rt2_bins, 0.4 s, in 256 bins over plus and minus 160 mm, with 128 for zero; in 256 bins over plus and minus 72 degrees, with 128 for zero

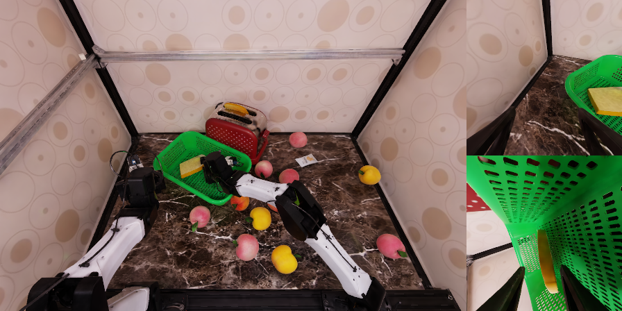R 501 185 68, 72 51 -47, -46 -16 -87, 52. L 360 389 177, 77 48 -42, 47 -87 -13, 91. Camera -54 62 800, 64 0 -77, 0 -100 0

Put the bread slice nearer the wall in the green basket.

0 115 118 171 127 128 129 108 128 128 128 128 128 128 0
